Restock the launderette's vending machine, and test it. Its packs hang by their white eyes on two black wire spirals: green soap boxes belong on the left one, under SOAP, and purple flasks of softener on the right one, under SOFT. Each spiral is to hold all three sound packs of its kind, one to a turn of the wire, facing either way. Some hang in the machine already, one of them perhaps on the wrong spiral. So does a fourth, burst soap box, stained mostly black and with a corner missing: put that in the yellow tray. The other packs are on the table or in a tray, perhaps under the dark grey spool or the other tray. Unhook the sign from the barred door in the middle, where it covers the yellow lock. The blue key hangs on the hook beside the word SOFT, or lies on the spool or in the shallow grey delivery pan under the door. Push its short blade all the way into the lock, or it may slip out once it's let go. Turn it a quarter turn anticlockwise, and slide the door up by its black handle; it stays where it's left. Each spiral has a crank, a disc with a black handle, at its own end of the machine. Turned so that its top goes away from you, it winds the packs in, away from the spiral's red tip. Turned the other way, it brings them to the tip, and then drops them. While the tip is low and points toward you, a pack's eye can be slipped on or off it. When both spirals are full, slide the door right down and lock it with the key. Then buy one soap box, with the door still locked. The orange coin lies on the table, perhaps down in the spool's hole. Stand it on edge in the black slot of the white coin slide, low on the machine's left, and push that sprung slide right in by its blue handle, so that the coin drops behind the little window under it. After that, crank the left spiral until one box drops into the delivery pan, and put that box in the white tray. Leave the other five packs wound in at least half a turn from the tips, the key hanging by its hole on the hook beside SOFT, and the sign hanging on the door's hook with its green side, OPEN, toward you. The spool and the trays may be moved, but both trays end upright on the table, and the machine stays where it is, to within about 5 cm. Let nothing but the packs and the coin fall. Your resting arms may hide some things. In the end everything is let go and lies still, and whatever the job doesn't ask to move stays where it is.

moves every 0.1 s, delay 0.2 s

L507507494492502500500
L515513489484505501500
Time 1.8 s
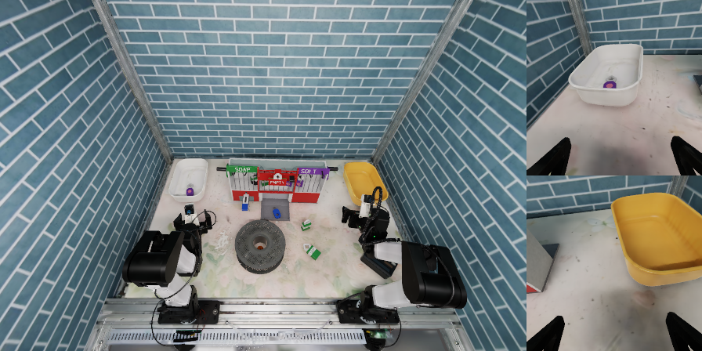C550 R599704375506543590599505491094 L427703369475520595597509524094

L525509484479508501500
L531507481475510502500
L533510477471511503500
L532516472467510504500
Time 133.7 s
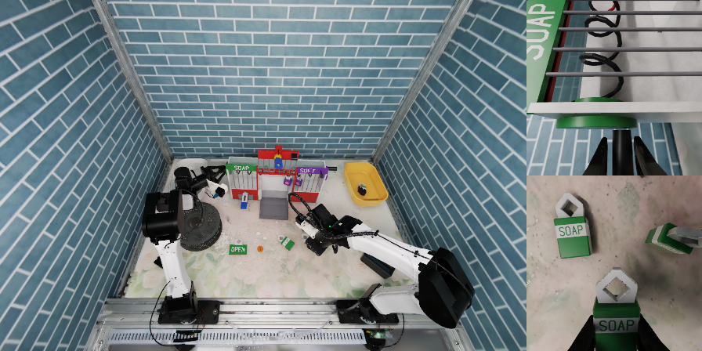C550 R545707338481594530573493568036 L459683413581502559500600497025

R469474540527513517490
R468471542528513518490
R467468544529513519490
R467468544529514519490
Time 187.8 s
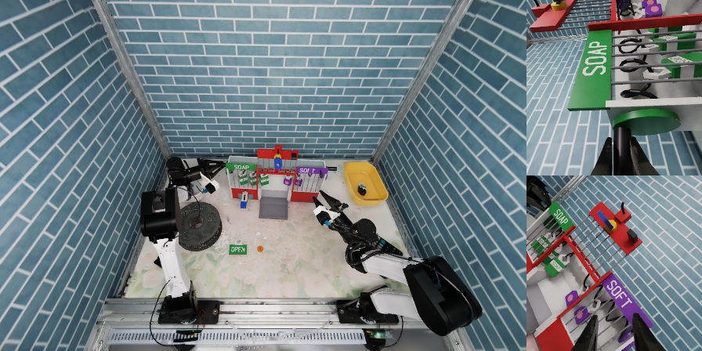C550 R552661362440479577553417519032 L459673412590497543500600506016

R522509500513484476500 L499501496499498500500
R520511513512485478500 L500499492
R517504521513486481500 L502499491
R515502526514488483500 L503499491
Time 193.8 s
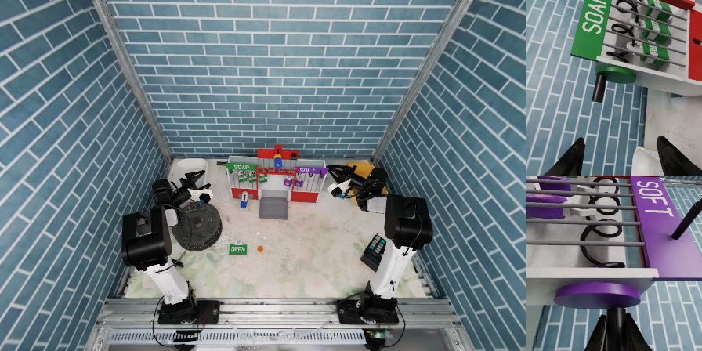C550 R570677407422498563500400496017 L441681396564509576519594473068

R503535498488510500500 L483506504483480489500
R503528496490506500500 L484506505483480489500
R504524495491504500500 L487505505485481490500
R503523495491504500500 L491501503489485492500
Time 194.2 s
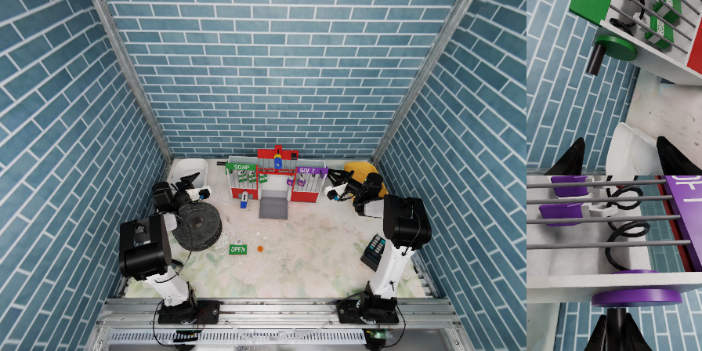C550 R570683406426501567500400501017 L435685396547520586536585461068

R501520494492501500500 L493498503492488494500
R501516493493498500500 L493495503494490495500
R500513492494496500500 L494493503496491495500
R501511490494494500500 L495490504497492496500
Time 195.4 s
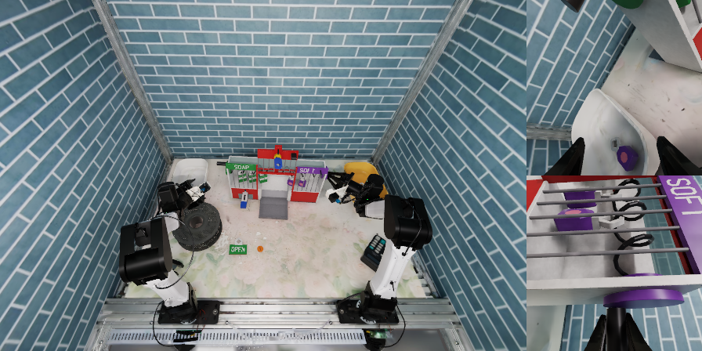C550 R570684404422502563500400503017 L431693396531536588552571452068

R501504497 L501484504505501500500
R501504498 L501492502503501500500
R501504499 L501496501
R501504500 L501497501
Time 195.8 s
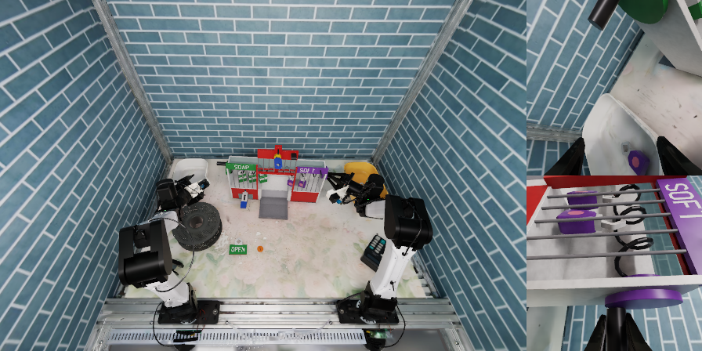C550 R570685403421502561500400504017 L431688397531532589552573456068

R501504500 L501497501
R501503500 L501498500
R501503500
R501503501
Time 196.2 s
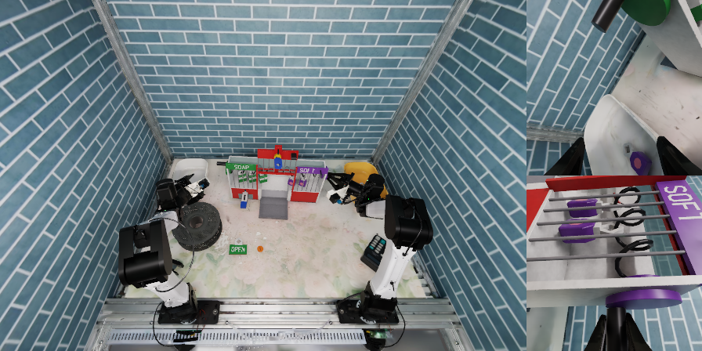C550 R570685403421503561500400505017 L431687397531531590552574457068

R501503501
R501503501
R501503500
R501503500
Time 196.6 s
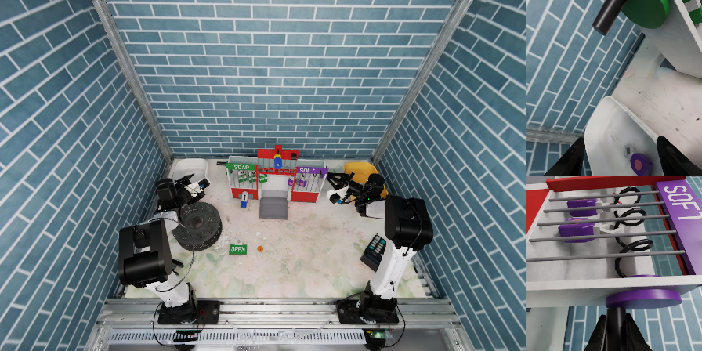C550 R570685403421503561500400505017 L431687397532531590552574456068

R501500502500501500500 L496505501495494498500
R501496505502501500500 L493508503490489495500
R501496505 L489512504485484493500
R501496505 L487515503482481492500
R501496505 L485519501480479491500
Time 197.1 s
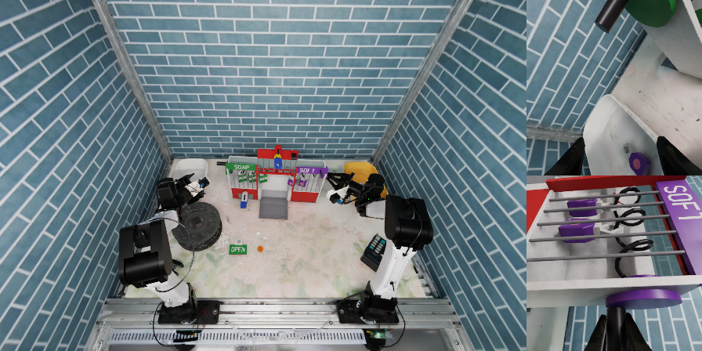C550 R570685403421503561500400505017 L430686399528533590556570456068

R501496505 L484523499478478491500
R501496505 L483524498477477490500
R501496504 L483526497477477490500
R501496504 L483531496476477490500
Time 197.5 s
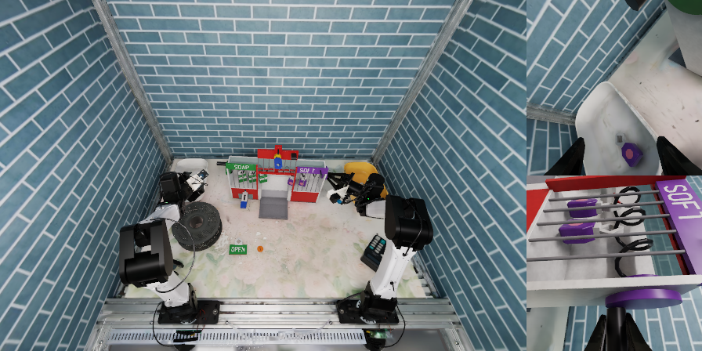C550 R570685403421503561500400505017 L427687401515545588571557459068

R501497503 L484537495474478490500
R501497503 L484541494473478490500
R501497502 L485541493472478490500
R501497502 L486539491473478490500
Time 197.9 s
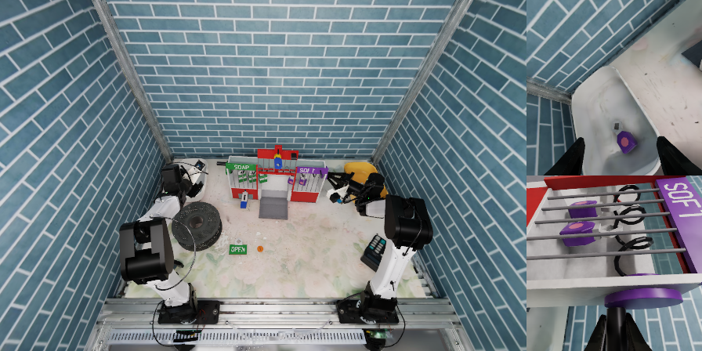C550 R570684404421503561500400505017 L424688403506556583581545464068

R501497502 L486538490473478491500
R501497501 L487538489473479491500
R501497501 L487538488472479491500
R501497501 L488538487472479491500
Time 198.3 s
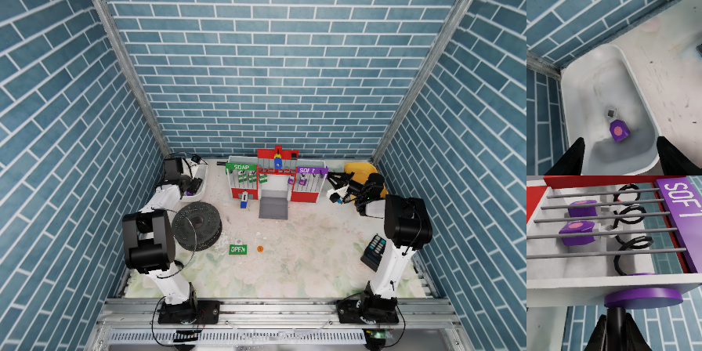C550 R570684404421503561500400504017 L421692404498569572591531473068

R501497501 L488538485472479491500
R501498501 L488538483471479491500
R501498501 L488538481471479491500
R501498501 L488537480470479491500
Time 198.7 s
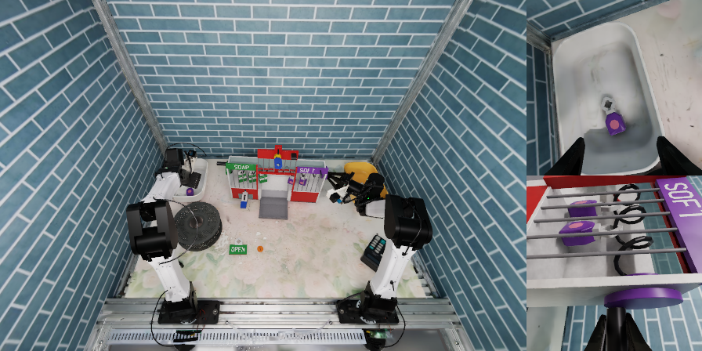C550 R570684404421503561500400504017 L418695407495581559597517485068

R501498501 L489537477470479491500
R501498501 L488536477470479491500
R500498501 L487535475470479492500
R501498501 L488533473474484494500
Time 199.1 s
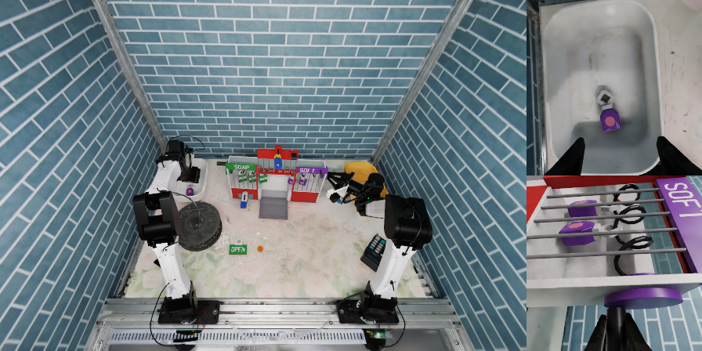C550 R570684404421503561500400504017 L417698409495590544600506500068

R501498501 L490530473478488496500
R501498501 L492528474481491498500
R500498501 L491524482484492499500
R500498501 L491524486486492499500
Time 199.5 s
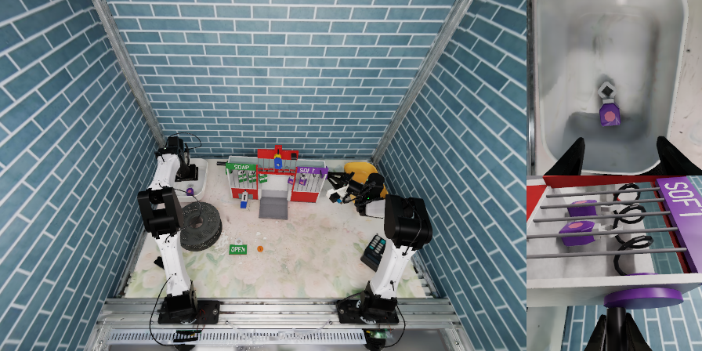C550 R570684404421502561500400504017 L415700409496594533599500513068

R501498500 L490525487486492499500
L491525483486494499500
L492525481486496500500
L493524479487497500500
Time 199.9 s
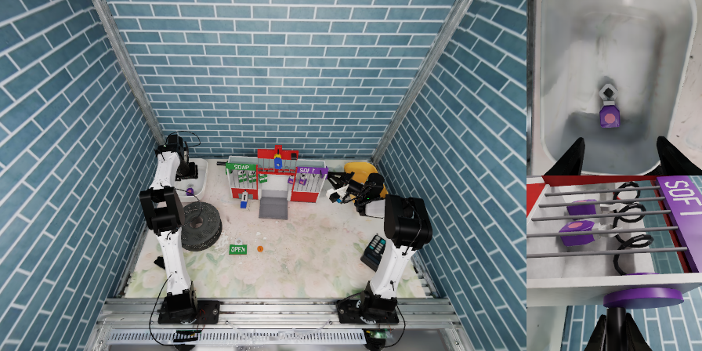C550 R570684404421502561500400504017 L414701411496595532598499517068

L494523480488498501500
L494523482488498501500
L494523482488498501500
L495522483489498501500
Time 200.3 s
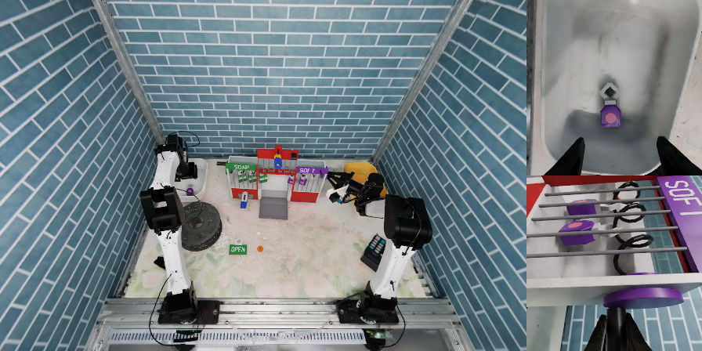C550 R570684404421502561500400504017 L414701410496595530598499518068

L496515487492499501500
L498505492496500501500
L499501496
L500501498
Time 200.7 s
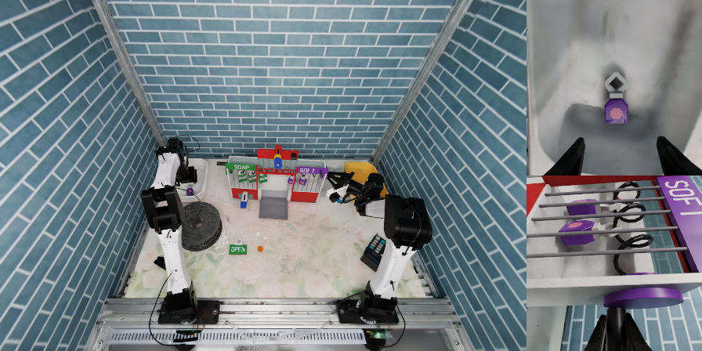C550 R570684404421502561500400504017 L412706406495598521598501520068

hold
hold
hold
R500499500500500500514 L499512503501501500500
R500499500500500500508 L498522507503501500500
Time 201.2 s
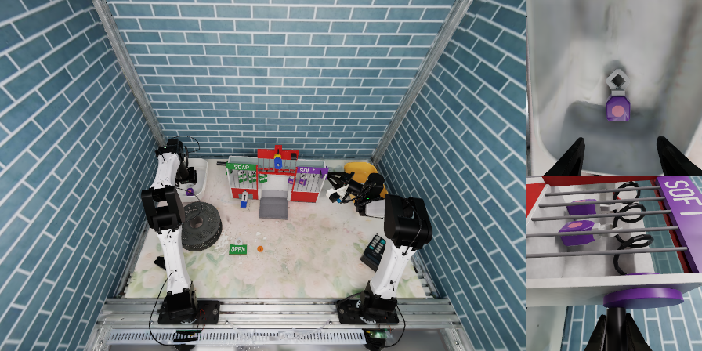C550 R570684404421502561500400504017 L412706406494598520598502520068

R498500498 L498519508504501500500
R489503493497494500500 L497516511505502500500
R486503492497493501500 L497512514506502501500
R489503492497494501500 L498514512505502500500
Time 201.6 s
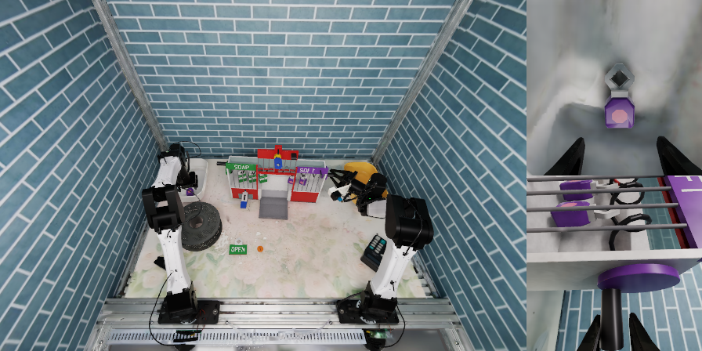C550 R574683406425501566500400502025 L412714404495598518598502520068

R490503493497494500500 L499514509504502500500
R491503494497495500500 L500513508503501500500
R494502496498497500500 L500512508
R498500498 L500512507502501499500
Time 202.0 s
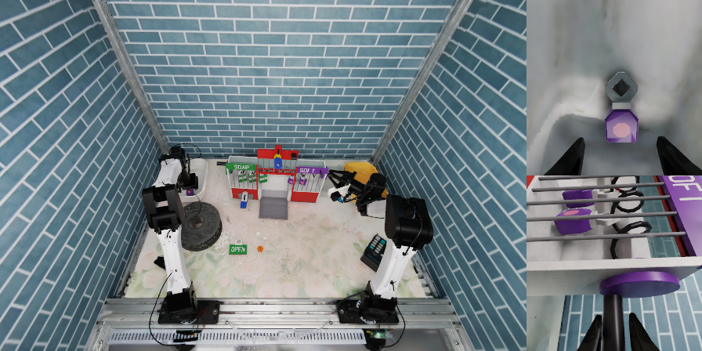C550 R572684405423502563500400504025 L411717405494598520598502519068

R500498499 L500513506
R501498499 L501513505500501499500
R501498500 L501513504
L501510505
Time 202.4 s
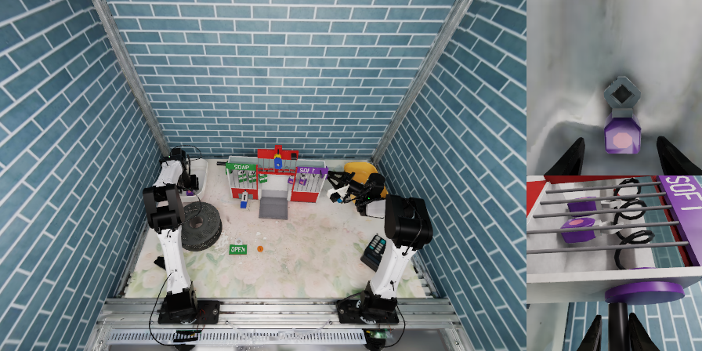C550 R571684404422503562500400505025 L411720406494598520598502519068

L501505506
L501503506
L501502505
L501503505
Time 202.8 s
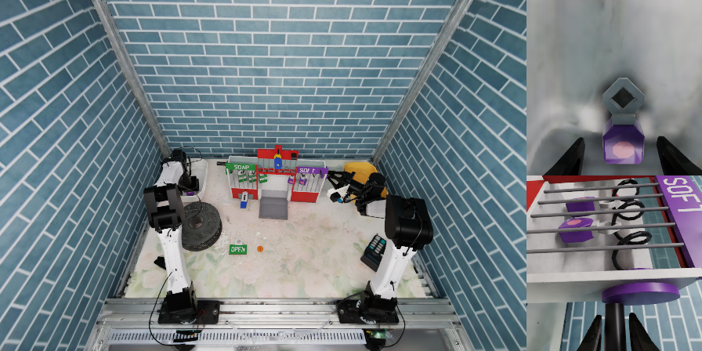C550 R571684404422503562500400504025 L411722406494598519598502519068

L501503505
L501503504
L501502503
L501500502
L501499501501500499460
